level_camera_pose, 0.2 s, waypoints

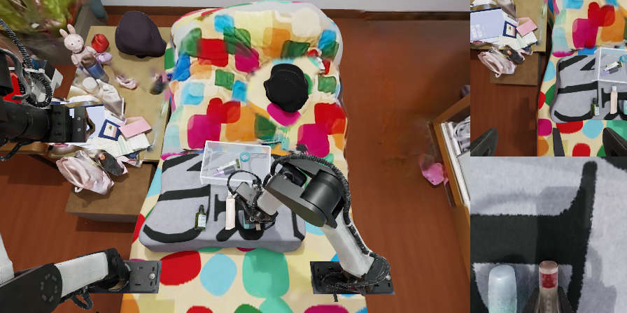R 85 944 240, -1 99 15, 100 0 7, 14. L -349 471 306, 0 88 48, 100 -1 0, 94. Camera 964, 1 89 45, 100 -1 0
R521736310499599515600500507014 L413618326500588548600499500094

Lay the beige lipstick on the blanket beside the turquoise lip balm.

R523736310501598518600498504010 L413618326501588548600499500094
